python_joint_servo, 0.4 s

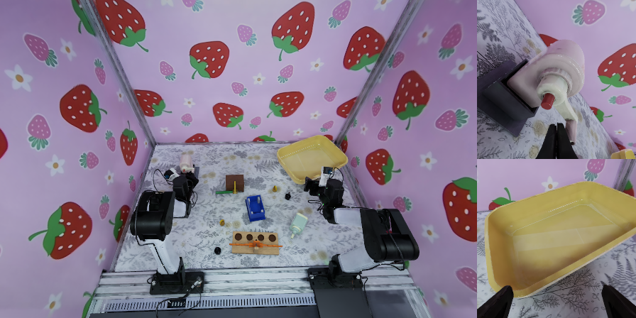R joints -1 87 25 39 3 6, 398 -321 105, 92 -7 -39, -11 -99 -8, 90. L joints -2 106 34 55 0 -54, 457 296 97, 96 -2 -29, 23 -58 78, 0. Camera -128 76 911, 64 -2 -77, -3 -100 0
right.servo_j([-0.015, 1.523, 0.435, 0.682, 0.049, 0.107])
right.gripper.move(0.090)
left.servo_j([-0.028, 1.846, 0.597, 0.962, -0.002, -0.947])
left.gripper.move(0.000)

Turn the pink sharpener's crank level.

left.servo_j([-0.042, 1.829, 0.614, 0.905, -0.014, -1.219])
